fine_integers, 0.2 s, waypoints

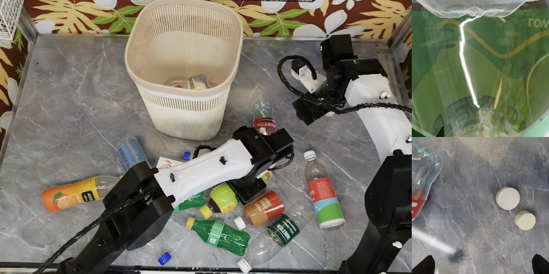R 436 -254 121, 26 2 -97, 55 -83 13, 86. L 238 -62 49, -2 3 -100, -80 -61 0, 57. Camera -20 20 912, 42 0 -91, 2 -100 1
43579,-25382,12121,29227,9018,3912,8556,23750,-6178,4881,-27990,13882,453,5729

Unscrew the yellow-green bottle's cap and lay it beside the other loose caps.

39484,-20058,16631,31831,4759,7942,8588,23675,-4093,12912,-30978,7766,-1741,1687
